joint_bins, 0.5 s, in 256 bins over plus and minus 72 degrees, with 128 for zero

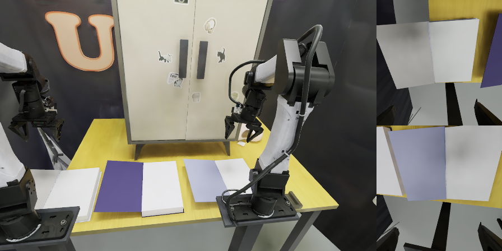R joints -11 93 64 -65 -10 -11, 261 -326 266, -3 20 -98, 0 -98 -20, 91. L joints 12 96 70 -65 -1 13, 283 379 271, -2 3 -100, 0 -100 -3, 91. Camera -320 -17 683, 84 -15 -52, -14 -99 7

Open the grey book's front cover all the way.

128 128 128 128 128 128 254 128 128 128 128 128 128 255
